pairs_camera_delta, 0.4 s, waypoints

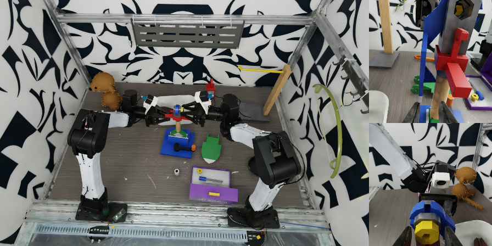R -1 -52 844, -99 -12 10, 16 -81 56, 35. L -74 -27 933, 98 16 -8, -18 77 -61, 23. Camera 925, 0 -57 -82

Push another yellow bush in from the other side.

R: position x=+37 y=-11 z=+11 rotation rx=-2.3 ry=+0.7 rz=-1.6 grip=+1 | L: position x=-34 y=-1 z=-10 rotation rx=+1.0 ry=-6.1 rz=-0.9 grip=+1
